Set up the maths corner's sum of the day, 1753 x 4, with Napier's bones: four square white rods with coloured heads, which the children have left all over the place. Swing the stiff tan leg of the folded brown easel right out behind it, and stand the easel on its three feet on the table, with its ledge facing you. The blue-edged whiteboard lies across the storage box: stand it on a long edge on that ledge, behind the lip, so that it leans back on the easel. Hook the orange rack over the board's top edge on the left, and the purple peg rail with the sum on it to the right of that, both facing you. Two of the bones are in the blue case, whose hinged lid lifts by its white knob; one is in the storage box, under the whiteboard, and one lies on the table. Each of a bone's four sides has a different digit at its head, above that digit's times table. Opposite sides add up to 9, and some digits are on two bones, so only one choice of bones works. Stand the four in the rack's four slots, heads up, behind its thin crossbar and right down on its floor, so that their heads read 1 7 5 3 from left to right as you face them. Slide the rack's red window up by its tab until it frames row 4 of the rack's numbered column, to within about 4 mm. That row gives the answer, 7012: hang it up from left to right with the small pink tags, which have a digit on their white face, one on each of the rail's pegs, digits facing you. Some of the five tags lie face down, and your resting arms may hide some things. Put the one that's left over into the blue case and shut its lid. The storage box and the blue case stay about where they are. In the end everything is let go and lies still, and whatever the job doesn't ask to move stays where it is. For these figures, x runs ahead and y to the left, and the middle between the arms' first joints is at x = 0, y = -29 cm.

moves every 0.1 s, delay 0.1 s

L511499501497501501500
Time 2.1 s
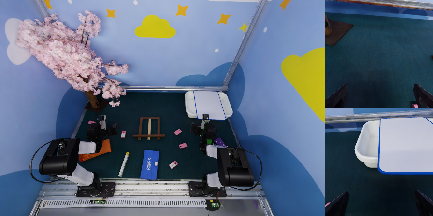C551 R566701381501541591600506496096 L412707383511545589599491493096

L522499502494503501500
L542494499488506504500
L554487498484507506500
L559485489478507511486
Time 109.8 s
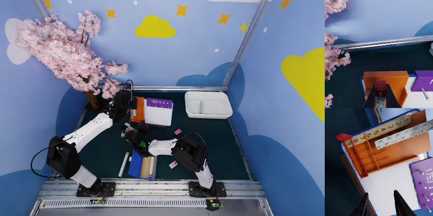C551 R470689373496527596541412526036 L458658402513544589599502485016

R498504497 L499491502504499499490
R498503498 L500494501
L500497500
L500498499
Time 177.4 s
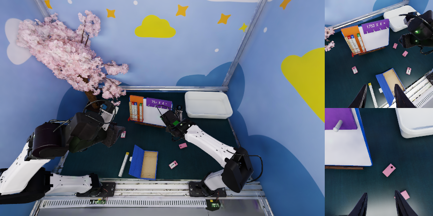C551 R525678363507577563598507481039 L457625324542564564584499446041

R571497487496495499500 L495546451490517515500
R570497487498495498500 L505554449490519514500
R569496485500495497500 L504566452490517519505
R568496484501495495500 L500571456491513521505
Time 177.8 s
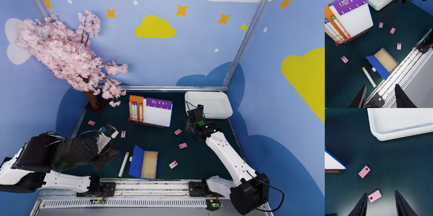C551 R552674360509578562597508477039 L455637305548575545567501426044

R558496483502495495500 L489577468494507525505
R548497483502494494500 L480581475496503527500
R531500486501493495500 L469578488499497527500
R519502489501493496500 L462574497500494526500
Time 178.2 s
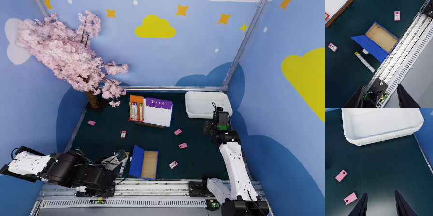C551 R574671354516575564596503472039 L453662294532588535555513418049

R506504494500492498500 L456565507502490524500
R500505497500494500500 L453559512503489522500
R498505500500495500500 L461550514502487516500
R497505500501497501500 L468545514502486511500
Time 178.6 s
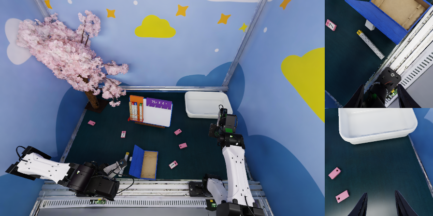C551 R578671352516575564597500476039 L440683295508592538557527422049

R498505500 L484541514501485502500
R499504500 L495540513500485495500
L503534513501486492500
R500498503 L506528512501488490500
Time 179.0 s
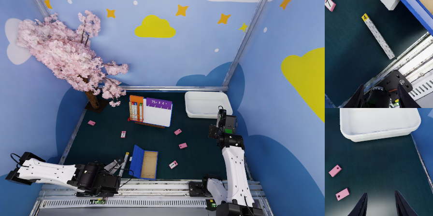C551 R577672351514576564598501478039 L435696300501592538569527432049

R500498503 L508521511502490491500
R500499502 L506518512502491492500
L505514512503492493500
L503513512503493494500
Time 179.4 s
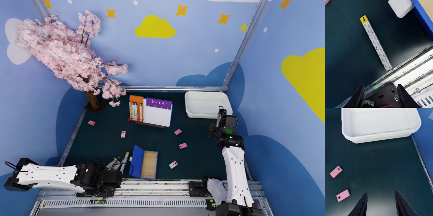C551 R577672352513575565598501479039 L437702302509592538579517441049

L502511512504494495500
L501511513504494496500
L501510514504494496500
L501509515505494496500
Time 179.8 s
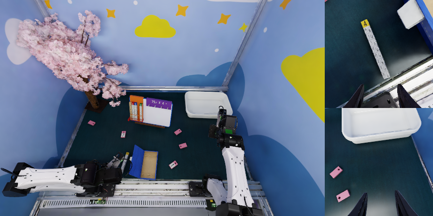C551 R577672352513574565598501479039 L439705305514590540585510448049

L501508515505494496500
L500507515505494496500
L500507516506494496500
L500506516506495497500
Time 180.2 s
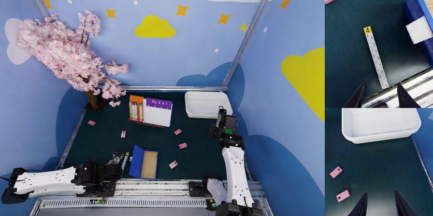C551 R577672352513574565598501479039 L441706309519588543589503455049

L500507517506495497500
L500507518506495497500
L499506513505497499500
L498505508504499502500
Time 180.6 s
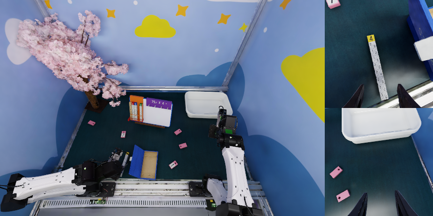C551 R577672352513574565598501479039 L442707313523585548592498461049

L498504504503500503500
L496505503502500504500
L494506503502500504500
L494506503502500505500
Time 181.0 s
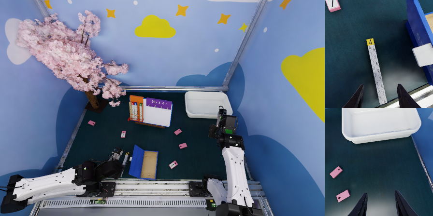C551 R577672352513574565598501479039 L443707314524584549592496461049

L494506502501500504500
L496503502501500503500
L497502501
L499501501
